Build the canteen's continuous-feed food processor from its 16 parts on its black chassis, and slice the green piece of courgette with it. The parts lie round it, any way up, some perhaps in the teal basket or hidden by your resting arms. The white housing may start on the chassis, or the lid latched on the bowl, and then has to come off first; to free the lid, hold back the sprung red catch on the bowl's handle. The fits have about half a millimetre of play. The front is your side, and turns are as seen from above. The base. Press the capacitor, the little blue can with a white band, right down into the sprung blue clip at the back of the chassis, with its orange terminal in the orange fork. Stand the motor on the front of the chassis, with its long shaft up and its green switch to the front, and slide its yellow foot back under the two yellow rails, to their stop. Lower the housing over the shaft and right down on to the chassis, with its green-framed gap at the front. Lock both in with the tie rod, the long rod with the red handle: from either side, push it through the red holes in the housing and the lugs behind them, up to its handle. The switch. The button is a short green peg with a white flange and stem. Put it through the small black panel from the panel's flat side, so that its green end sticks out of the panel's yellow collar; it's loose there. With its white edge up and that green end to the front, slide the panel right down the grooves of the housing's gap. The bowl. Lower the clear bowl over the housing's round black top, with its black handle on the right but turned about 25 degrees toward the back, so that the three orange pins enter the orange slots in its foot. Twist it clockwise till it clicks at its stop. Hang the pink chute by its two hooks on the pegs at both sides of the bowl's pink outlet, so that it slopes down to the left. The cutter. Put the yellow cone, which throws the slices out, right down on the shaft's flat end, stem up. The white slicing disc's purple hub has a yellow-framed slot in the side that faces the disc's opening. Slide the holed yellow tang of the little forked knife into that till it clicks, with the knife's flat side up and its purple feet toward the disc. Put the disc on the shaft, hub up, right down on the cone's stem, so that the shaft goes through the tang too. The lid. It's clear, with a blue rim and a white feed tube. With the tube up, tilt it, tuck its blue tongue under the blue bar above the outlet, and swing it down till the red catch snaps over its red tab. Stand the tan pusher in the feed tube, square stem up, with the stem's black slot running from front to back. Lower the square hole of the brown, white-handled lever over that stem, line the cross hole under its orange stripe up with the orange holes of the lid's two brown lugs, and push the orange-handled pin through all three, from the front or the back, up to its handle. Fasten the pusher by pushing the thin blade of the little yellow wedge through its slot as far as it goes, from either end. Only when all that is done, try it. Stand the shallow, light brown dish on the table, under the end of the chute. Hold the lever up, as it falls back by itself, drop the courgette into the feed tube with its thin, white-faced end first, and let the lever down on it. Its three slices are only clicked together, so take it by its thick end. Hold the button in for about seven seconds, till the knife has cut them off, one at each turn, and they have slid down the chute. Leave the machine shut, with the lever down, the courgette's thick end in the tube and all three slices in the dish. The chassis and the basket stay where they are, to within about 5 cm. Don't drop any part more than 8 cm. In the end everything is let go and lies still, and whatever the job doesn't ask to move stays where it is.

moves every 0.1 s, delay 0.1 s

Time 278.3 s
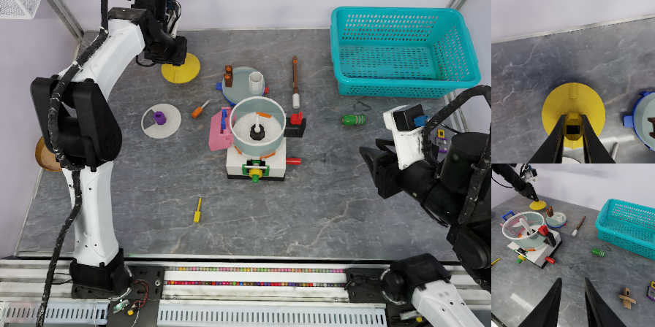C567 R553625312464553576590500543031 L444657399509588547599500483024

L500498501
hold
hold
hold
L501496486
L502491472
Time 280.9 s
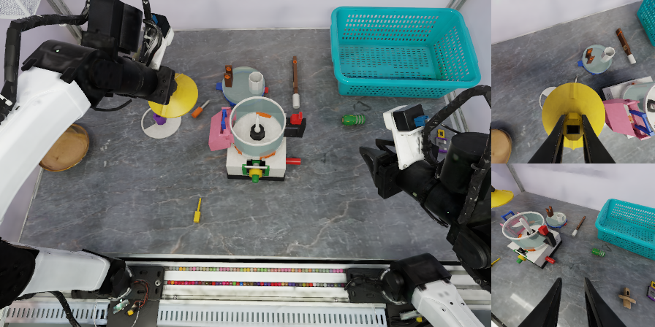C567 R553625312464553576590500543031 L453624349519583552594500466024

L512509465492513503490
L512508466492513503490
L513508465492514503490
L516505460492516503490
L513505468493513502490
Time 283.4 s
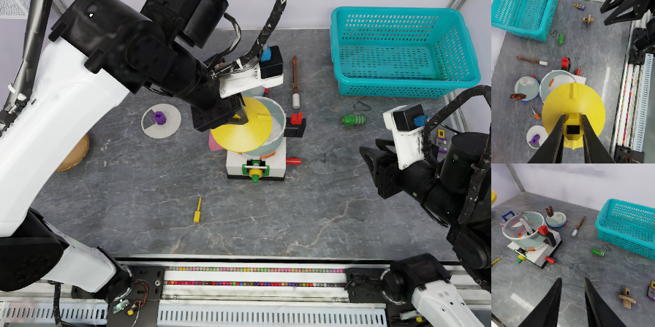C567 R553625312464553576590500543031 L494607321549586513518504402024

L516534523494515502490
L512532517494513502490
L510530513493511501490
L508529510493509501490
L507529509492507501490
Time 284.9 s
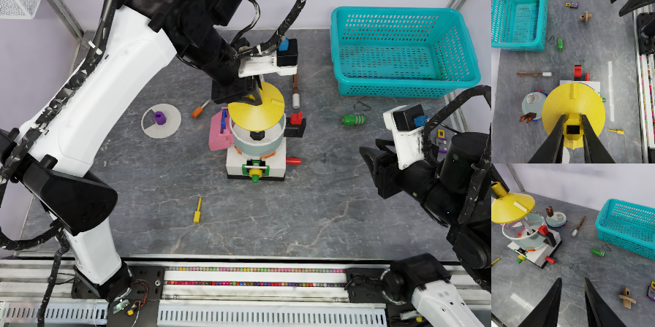C567 R553625312464553576590500543031 L501615334551586506499507400024

L502524500492502502490
L501516499494501502490
L500506498497501500490
L499501497
L499500498
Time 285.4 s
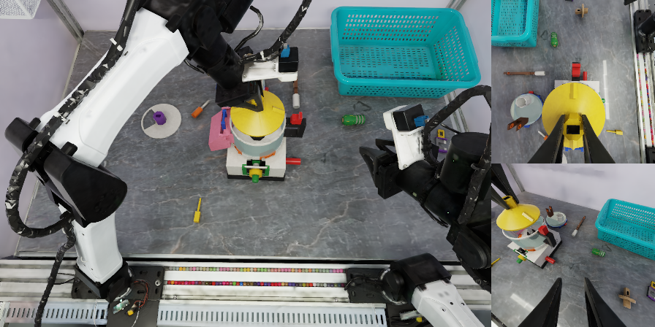C567 R553625312464553576590500543031 L501621334549587499497500400024

hold
hold
hold
hold
L500503499
L500506499
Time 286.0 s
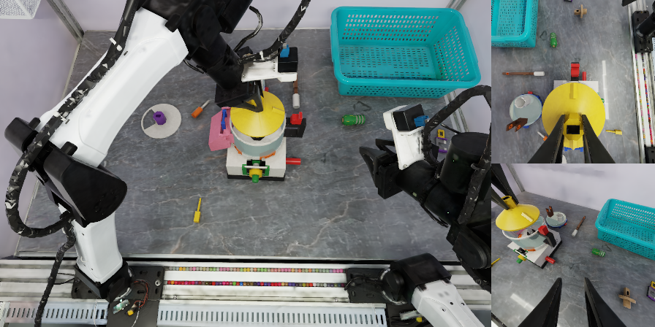C567 R553625312464553576590500543031 L501621334549587498497499400024

L500507499
L502503501502501499490
L503499503504501498490
L503496504505501497490
L503497503505500497490
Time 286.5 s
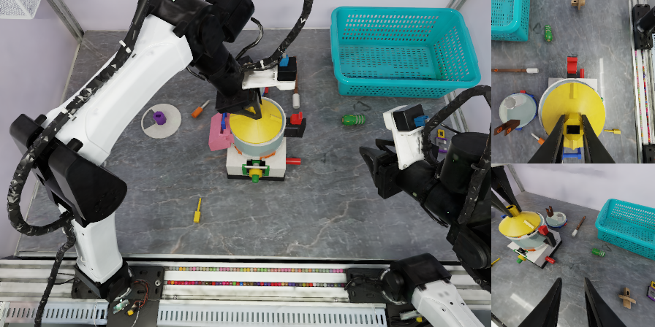C567 R553625312464553576590500543031 L501626333547588494496496400024

L502497502504500497490
L501496503504500498490
L502496503503500499490
L502496503503500499490
L501496503503500499490
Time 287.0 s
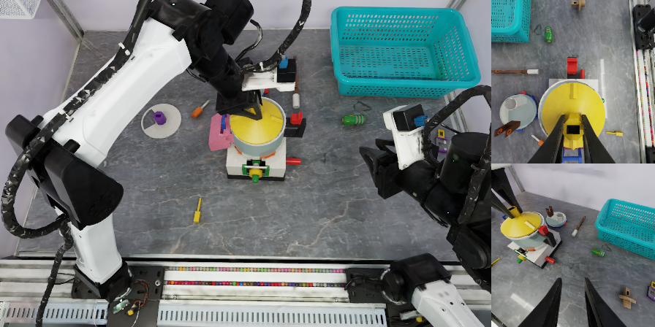C567 R553625312464554576590500543031 L501626333548587495496497400024

L501496503503500499490
L502497503503500499490
L502497503503500499490
L501497502
L500496501
L500496500
L499496499
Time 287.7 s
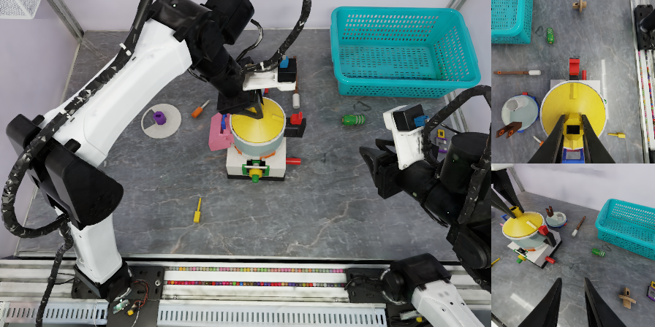C567 R553625312464554576590500543031 L501627334549587496496498400024

L499496499
L499496499
L499496499
L499498500
hold
hold
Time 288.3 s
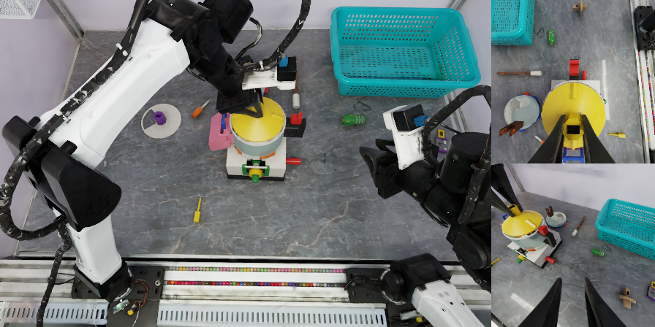C567 R553625312464554576590500543031 L501625334550587497496499400024

hold
L500502499
L501503499
L501504499
L501505499
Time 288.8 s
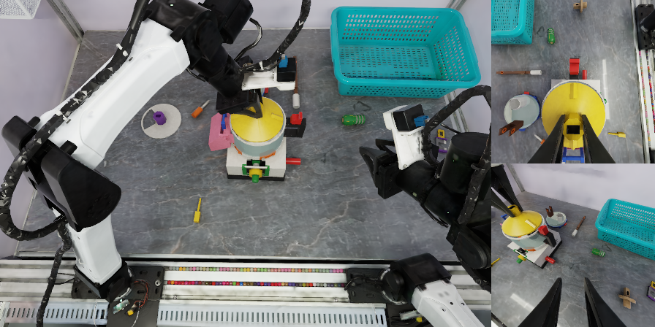C567 R553625312464554576590500543031 L501626334549587498496499400024

L501505500
L501507500
L501509500
L501510500
L501512501
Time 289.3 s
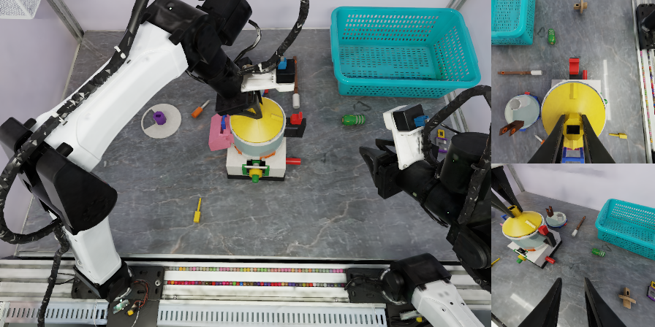C567 R553625312464554576590500543031 L501626334550587499496501400024

L501514500
L501510501
L501508501
L500506500
L500505500
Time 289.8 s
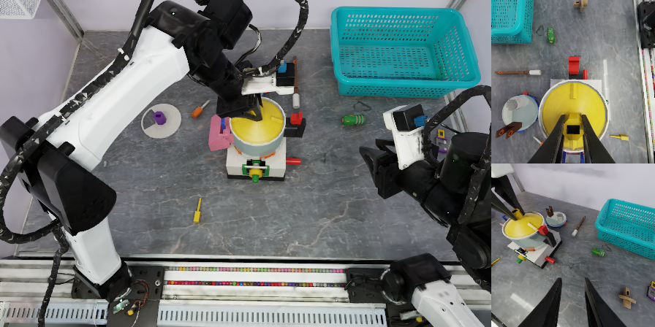C567 R553625312464554576590500543031 L501628334550587498496501400024

L500505500
L500505500
L500505500
L500505500
L500504500
L500503500
L500503500
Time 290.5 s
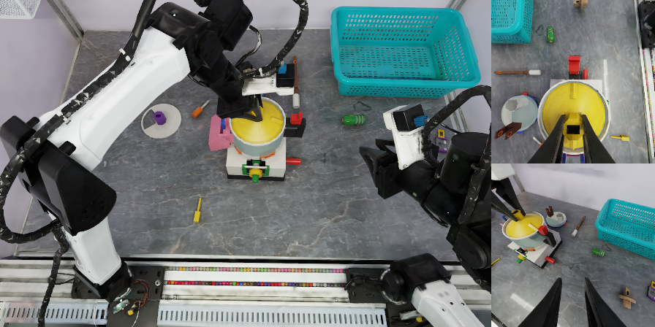C567 R553625312464554576590500543031 L501629334550587498496500400024

L500503500
L500502500
L500502500
L500502500
L500502500
L500502500
L500502500
L500502500
L500502500
L500502500
L500502500
L500502500
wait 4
L500506500500499500508
L500512500
L500517500
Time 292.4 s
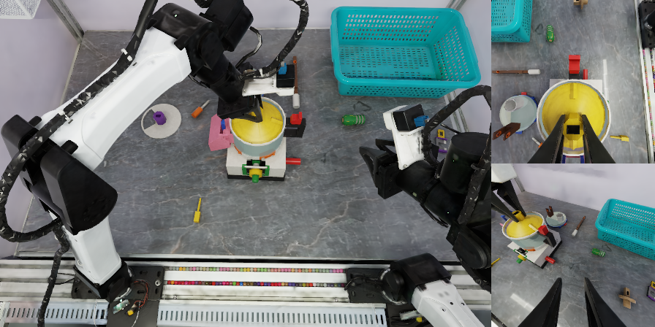C567 R553625312464554576590500543031 L501630334549587498496499400024

L501517500
L500509500
L499508500
L499507500
L499508500
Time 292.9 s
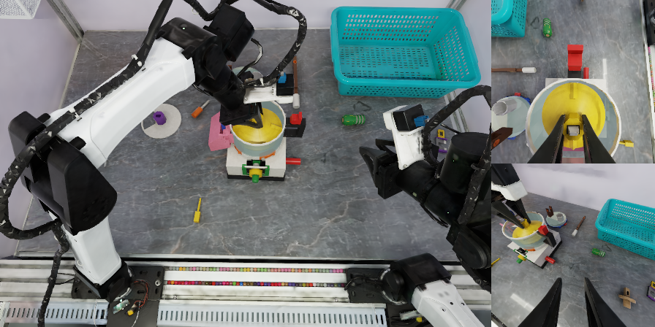C567 R553625312464554576590500543031 L501636334549587497497498400024

L499509500
L499507500
L499506500
L499505500
L499506500
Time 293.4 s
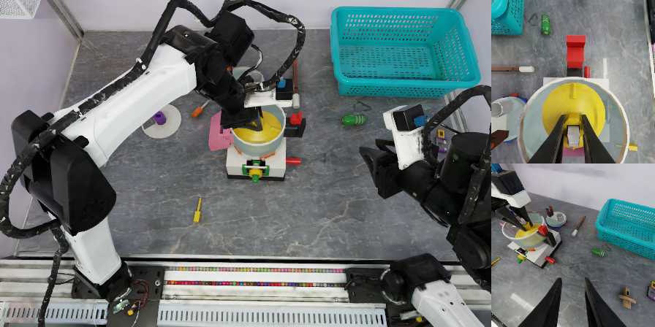C567 R553625312464554576590500543031 L502639334549587497497498400024

L499506499
L499505500
L499502500
L499502500
L499502500
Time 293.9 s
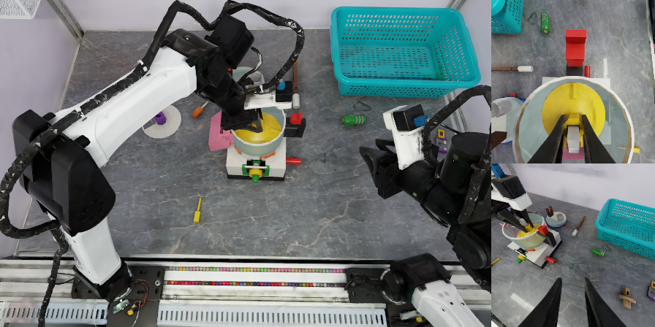C567 R553625312464554576590500543031 L501641334549587497497499400024

L499502500
L499502500
L499502500
L499502500
R512508504498504498500 L499501500501500500514
R525515509495508497500 L499501500500500500514
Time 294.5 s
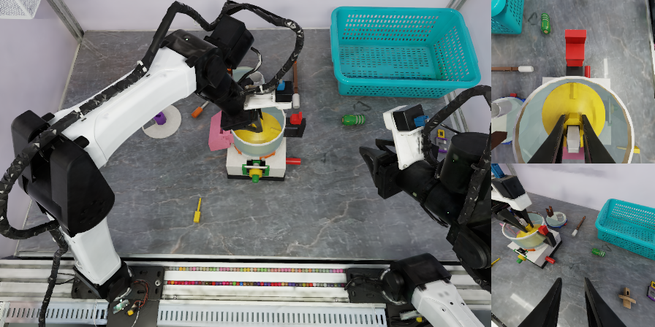C567 R554625312464554576590500543031 L501641334549587497497499400026

R535523513493511496500 L499499500500500500509
R523520509493506497500 L499497501
R522520506494504497513 L497493501
R525516505494504498513 L494488501
R535519507494507498507 L492484501
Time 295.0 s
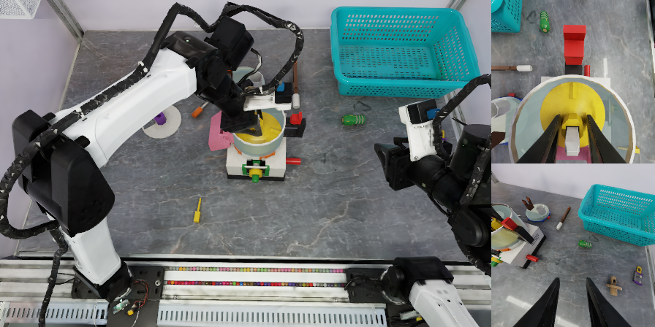C567 R565631316477560576596499529040 L501641333549587497497499400037

R526517505494505498500 L491483501
R523516503494503498500 L491479501
R526515504495504498500 L492476501
R535516505494506499500 L492473501502501498500
R527512505496505499500 L494474501503501498500
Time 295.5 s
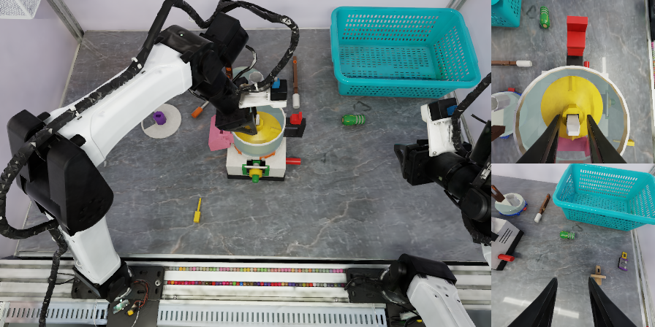C567 R580638318488568572599499517043 L498640333547588496498496400037

R526509506496504499500 L493473500503502497500
R529507508497504499500 L493472500503502497500
R537507509497506499500 L492468500503502497500
R530501509499505498500 L494469500503502497500
R528502511499504498500 L496468500501498494500
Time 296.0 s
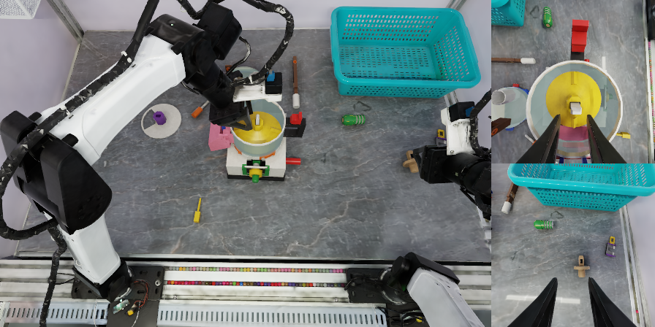C567 R593647318497577564600501504043 L496636334547588496499496400037

R530502512499505498500 L498468499499494492500
R539506513498508498500 L499465500497491490500
R532504511498507498500 L501465500498491489500
R530507512497507498500 L504460500498490488500
R532510514497509498500 L506458501498489487500
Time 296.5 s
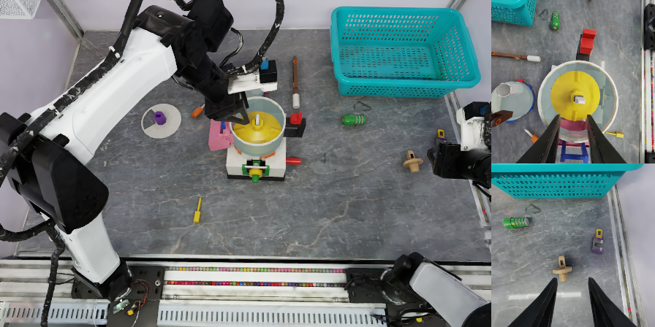C567 R604653320501581559600502495043 L494632336550587497507492401037

R538516516495511499500 L508456503498488486500
R531511511496510499500 L507459503499490487500
R527513515496510499500 L509455506499488485495
R524516518496511499500 L512449508498485484495
R520515516497510500500 L511452507500487485495
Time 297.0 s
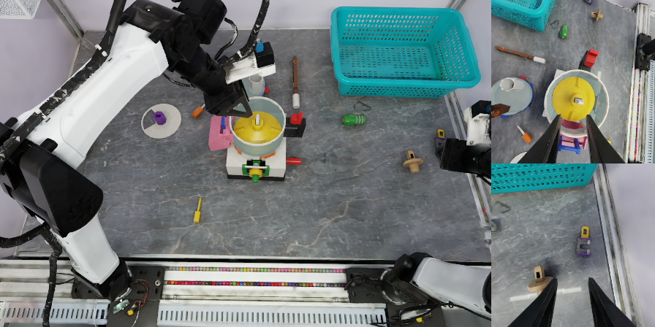C567 R614661324506586551599502485043 L495626337556583499522484404034

R513508510498507500500 L515447508499485484495
R508497506501504499500 L518445507498484482495
R506492506502503498500 L522441509496481481495
R504493505 L523439510496480480495
R503494503 L525438511496479479495
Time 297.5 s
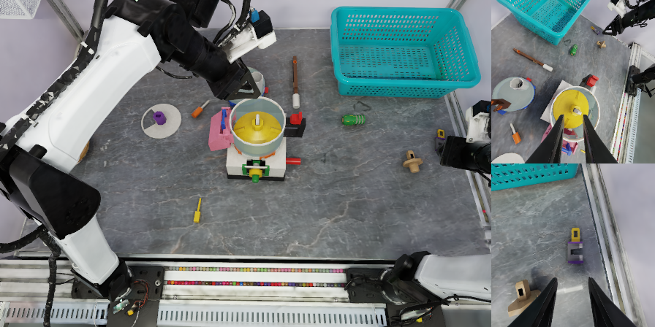C567 R618665326509587548598501479043 L499617341565576507541473413026

R502494503 L526439510496479479495
R501495503 L526440510496478479500
R501496502 L525439511497478479500
R499498501 L523440513498477480500
L520441514500477481500
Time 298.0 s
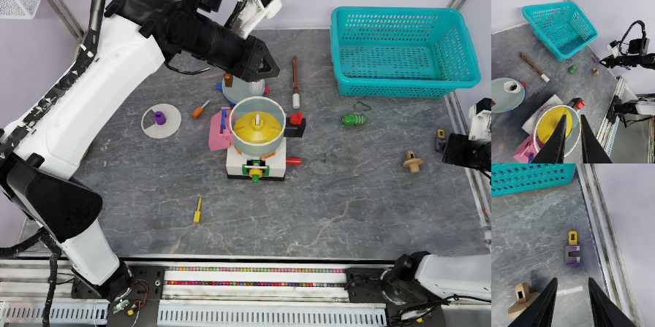C567 R619664327511587549597501477043 L508607345572567517558455432020

L514447512503482484500
L512450511503482484500
L510451511503483484500
L510453509504484485500
L509458508503485485500
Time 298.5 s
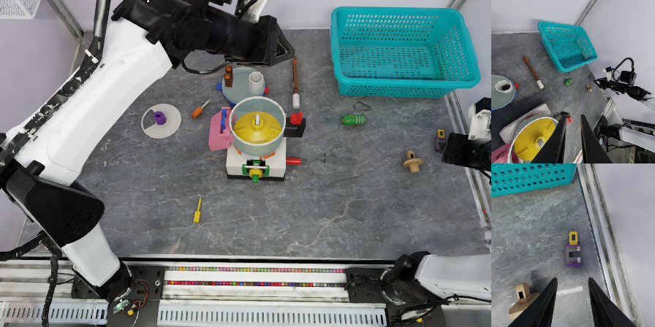C567 R619664327511587549597501477043 L513601349574560530566443451020

L508462507503485486500
L507465507502485486500
L505466506504488488500
L504467506503486487500
L504468507502483485500
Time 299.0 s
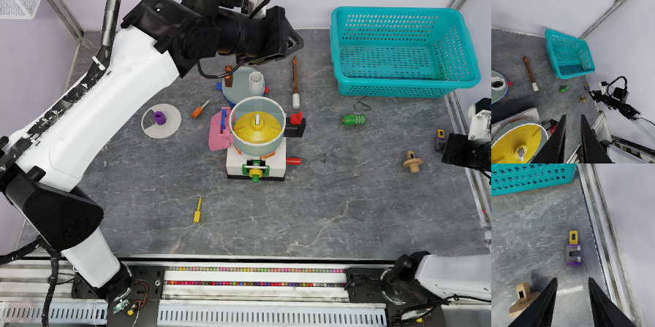C567 R619664327511587548597501477043 L517599351573556539568435467020

L503468505503485486500
L502466504506490488500
L500464504508494491500
L498464503509497492500
L499464501509498493500
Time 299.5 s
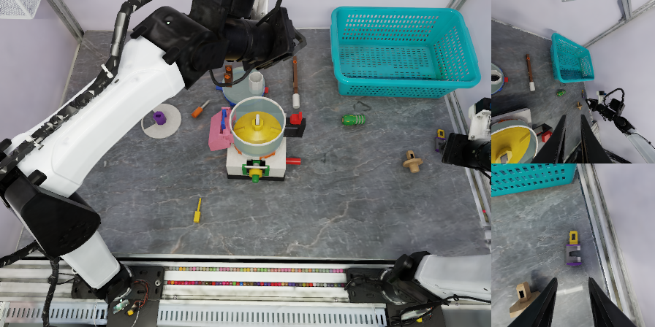C567 R619664327511587549597501477043 L518600353571554546567429479020

L499465500509499494500
L499469499508500495500
L500477499506500496500
L501487500504500498500
L502494500
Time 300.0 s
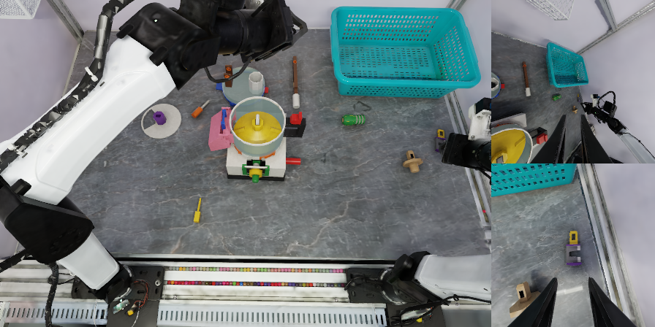C567 R619664327511587549597501477043 L517592353573547551564427476020

L502498500
hold
hold
L500503501
L500504501
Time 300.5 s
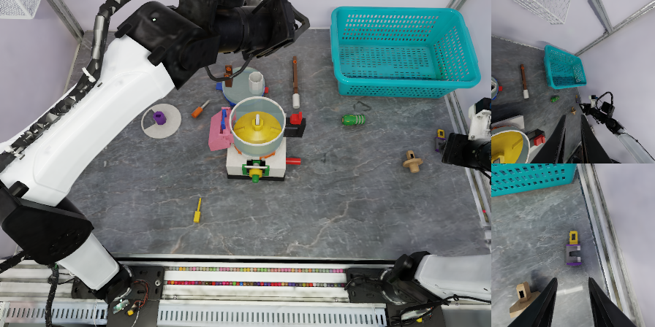C567 R619664327511587549597501477043 L518590353573545551563427474020

L500504501
L500504501
L500504501
L500504501
L500504501
L500504501
L500504501
L500503501
L500503501
L500503501
L500503500
R501505503 L500503500
R502510506500499499500 L500503500
R504516509 L500503501
R504521510500498499500 L500503500
R504523510 L500503500
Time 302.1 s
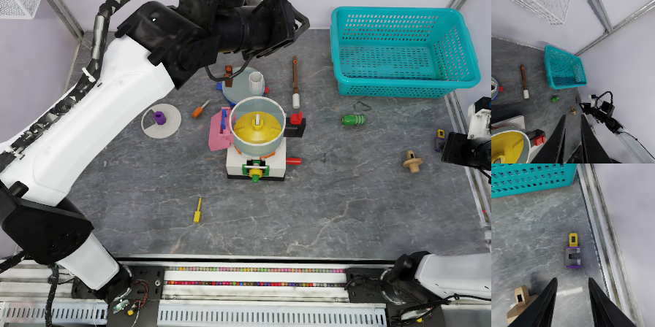C567 R619665329511586549597500477043 L518590353573545551563427474020

R503520509 L501503500
R502518508 L500503501
R500514505 L500502501
R500514504 L500502500
R500515504 L501502500
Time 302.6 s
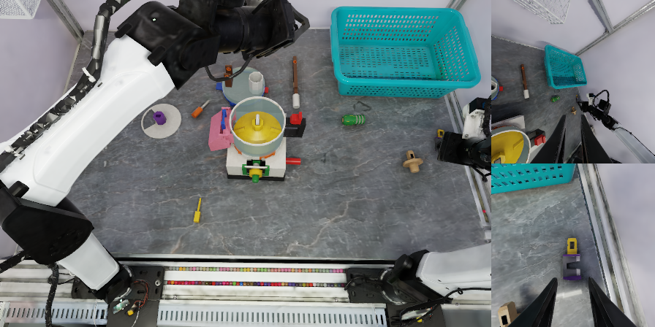C567 R621669332511586550598500478043 L518590353573545551563427474020

R500518504
R500519503
R500515502
R500512501
R499510500
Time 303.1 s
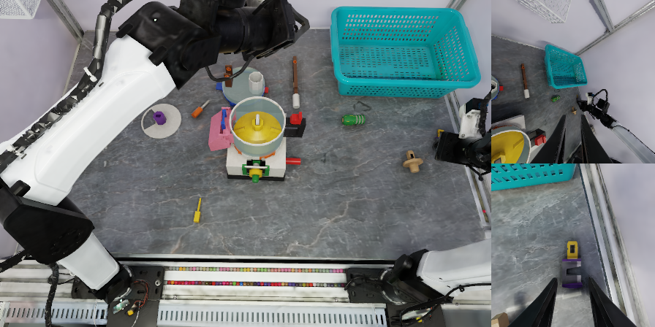C567 R621672333511586550598500479043 L518591353573546551564427474020

R499510499
R499511499
R499511499
R499510498
R499506498
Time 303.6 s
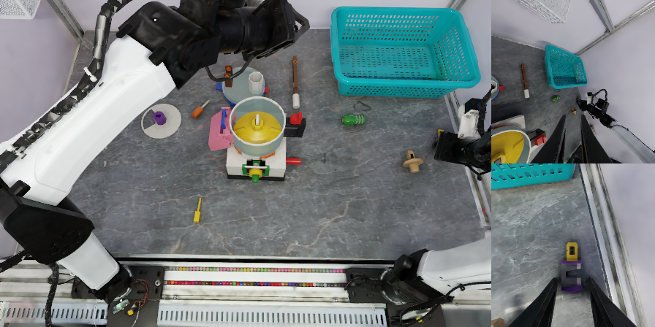C567 R621673334511586550598499479043 L518591353573546551564427474020

R499504498
R498504497
R498504497
R498503497
R498503497
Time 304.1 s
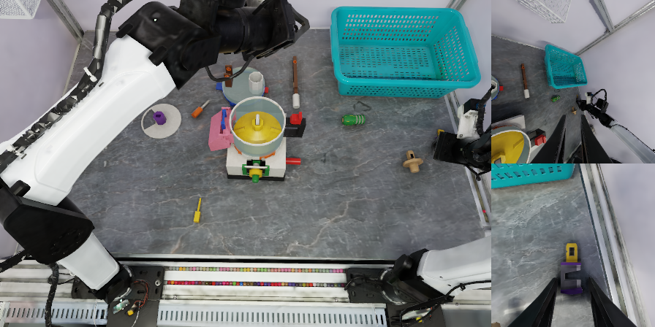C567 R621673334512586550598499479043 L518591353573546551564427474020

R498503497
R498503497
R498503497
R498503497
R498503497
R498503497
R498503497498500501460
R498503497498500501460
R499503497498500500473
R500503496498500500473
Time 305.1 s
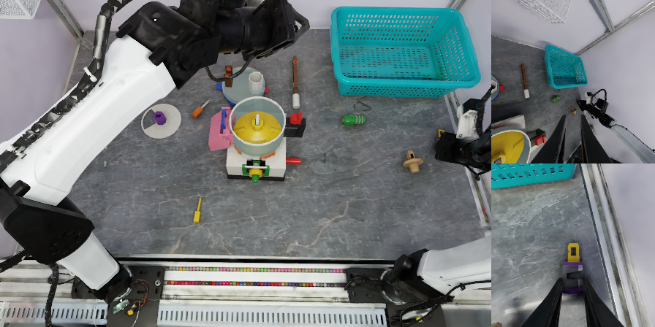C567 R621673334511586551598499479028 L518591353573546551564427474020

R500503496498500500473
R499493497
R499482497
R499473497
R499464498
R502465503
R505468509505499497490
R506473512507499497490
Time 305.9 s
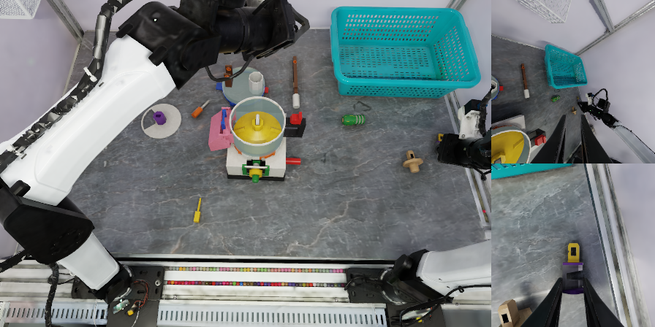C567 R619671330509590544598501478028 L518591353573546551564427474020

R506475513507499497490
R507474515508499496490
R508474516509499496490
R508476515509499496490
R505483511507499497490
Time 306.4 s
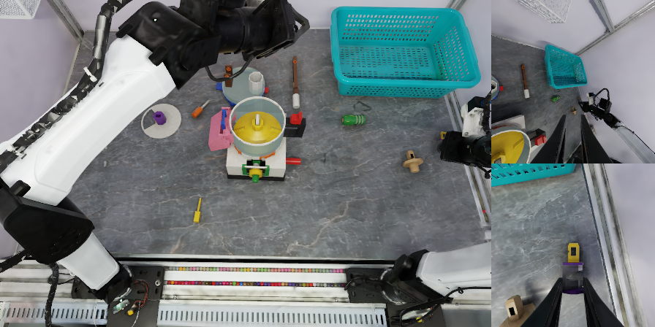C567 R620667331509589545598501478028 L518591353573546551564427474020

R503491507504499498490
R501497504
R501499503
R501499502
R500499502
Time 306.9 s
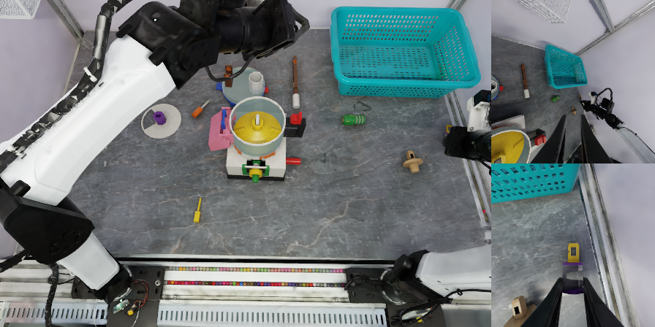C567 R621664333511587548598499479028 L518591353573546551564427474020

hold
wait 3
R489492504503496503490
R477482509506492505490
R468475512508489507490
R461471512509488508490
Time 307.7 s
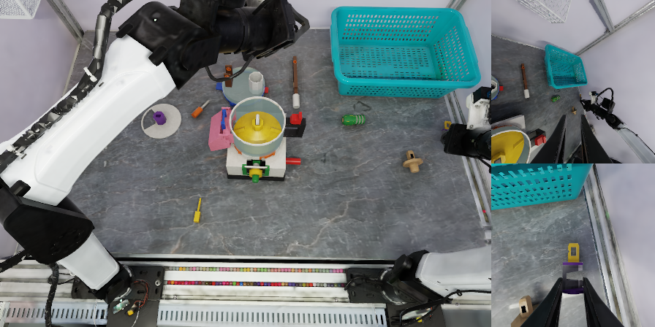C567 R618662335508585553598502483028 L518591353573546551564427474020

R458474509508488508490
R456477507506488509490
R467486503503492508490
R467487502502493508490
R465486502503493508490
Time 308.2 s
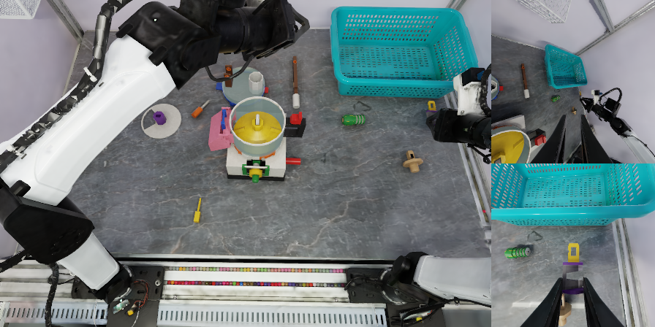C567 R605651341494578562600509499028 L518591353573546551564427474020

R457481503504492509490
R467484502503494508490
R468485501503494508490
R466485502502494508490
R459482503503492508490
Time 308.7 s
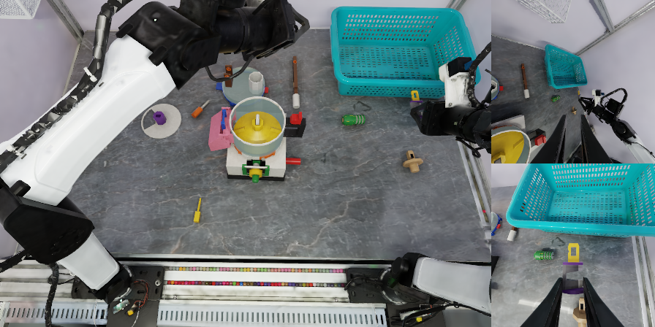C567 R592645344483573566598515510028 L518591353573546551564427474020

R467484502503494507490
R469483501503495507490
R468483502503494507490
R460479503504492508490
R470483503504494507490
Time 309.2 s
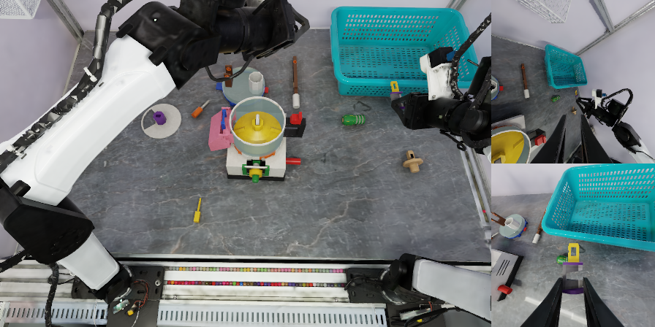C567 R579639346471568567596520521028 L518591353573546551564427474020

R470481502504494507490
R469479504505494507490
R461474505506492507490
R470478504506494506490
R472476504506494507490
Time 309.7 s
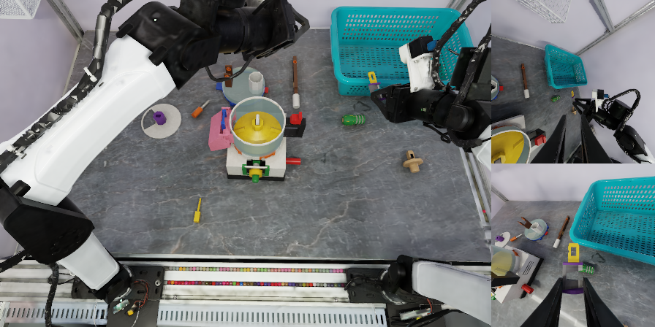C567 R565632347459562567591525533028 L518591353573546551564427474020

R471475504506493507490
R463470505507491508490
R471475504507492506490
R472475503506492507490
R471475502506491507490
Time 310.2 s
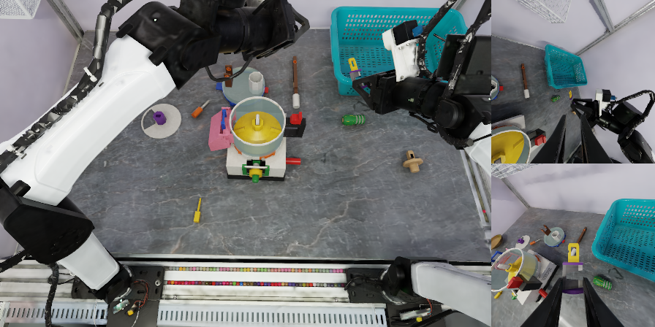C567 R553624349448555566585527544028 L518591353573546551564427474020

R464469503507489508490
R471476503506491507490
R473476502506491507490
R475478502504491507490
R474477502504490507490
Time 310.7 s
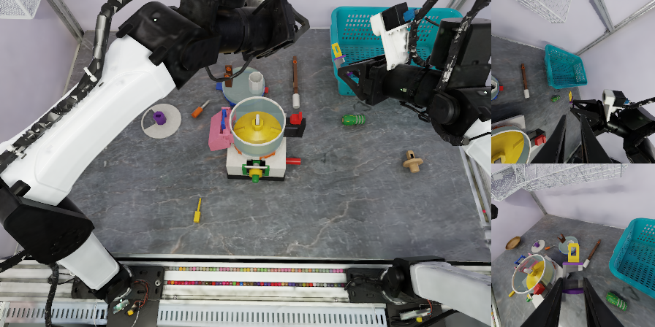C567 R542614349437545563577528557028 L518591353573546551564427474020

R476478502504490507490
R481483501503492506490
R485488501502493505490
R488489501502494504490
R490491502501494504490
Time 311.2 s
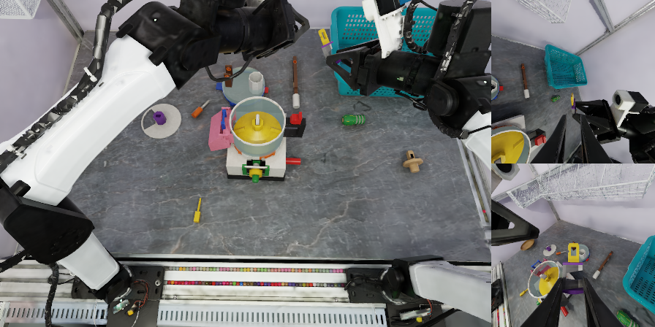C567 R535606349428537559569529566028 L518591353573546551564427474020

R490493502501495503490
R490494502501495503490
R491495501501496503490
R492495501501496503490
R493496502500497502490
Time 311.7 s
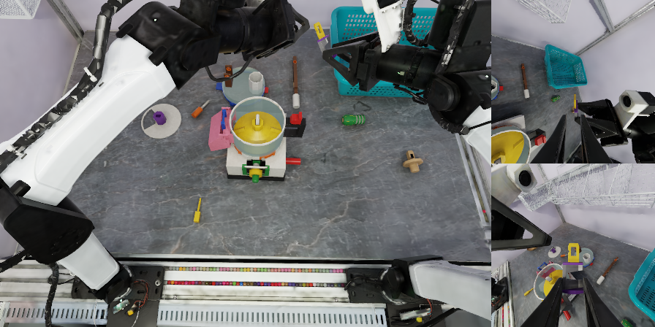C567 R532602349424533555564529571028 L518591353573546551564427474020

R494498503500497502490
R496500503
R497503503
R497504503
R498504504
